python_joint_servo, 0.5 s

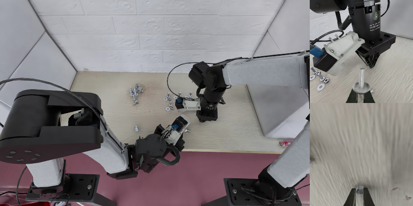R joints 30 101 60 -50 0 -50, 253 -160 17, -1 1 -100, 99 -16 -1, 12. L joints -77 111 28 71 -35 1, 184 -71 78, 73 -66 -18, -68 -72 -14, 10. Camera -85 12 569, 60 3 -80, 3 -100 -1
right.servo_j([0.528, 1.764, 1.055, -0.868, -0.007, -0.878])
right.gripper.move(0.012)
left.servo_j([-1.349, 1.942, 0.495, 1.234, -0.609, 0.017])
left.gripper.move(0.010)

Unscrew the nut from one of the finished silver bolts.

right.servo_j([0.530, 1.765, 1.051, -0.860, 0.001, -0.873])
right.gripper.move(0.026)
left.gripper.move(0.000)
